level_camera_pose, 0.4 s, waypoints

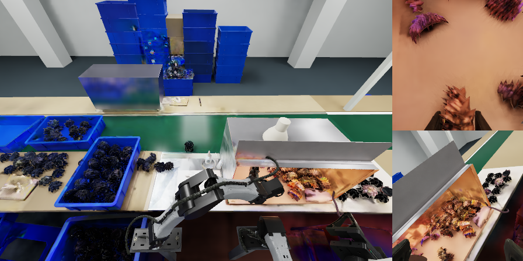R 412 436 82, 67 17 72, 60 45 -66, 93. L 275 733 347, 16 77 62, 97 -1 -24, 35. Camera 805, 1 71 71, 100 -1 0
R603609270567517572560545434093 L569683337516577562597499476035

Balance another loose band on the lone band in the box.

R603609270567517572560545433093 L567686336514577562597502476011
